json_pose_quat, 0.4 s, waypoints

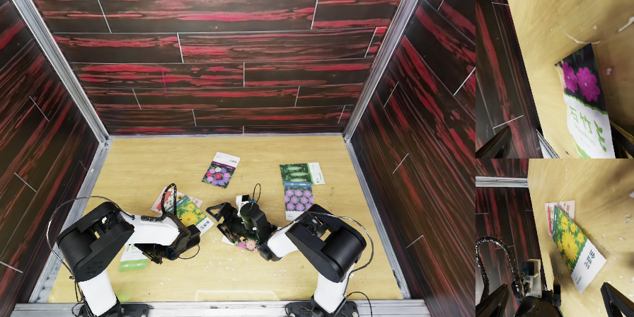R 278 17 84, 45 81 -37, -19 -31 -93, 95. L 215 273 54, 35 79 -51, -19 -47 -86, 94. Camera -115 -64 883, 63 0 -77, -1 -100 -1
{"right": {"position": [0.278, 0.017, 0.084], "rotation": [0.546, -0.799, 0.212, -0.140], "gripper": 0.095}, "left": {"position": [0.215, 0.273, 0.054], "rotation": [0.483, -0.852, 0.174, -0.105], "gripper": 0.094}}

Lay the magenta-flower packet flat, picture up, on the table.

{"right": {"rotation": [0.551, -0.795, 0.212, -0.140]}, "left": {"position": [0.195, 0.254, 0.074], "rotation": [0.497, -0.842, 0.182, -0.098], "gripper": 0.095}}
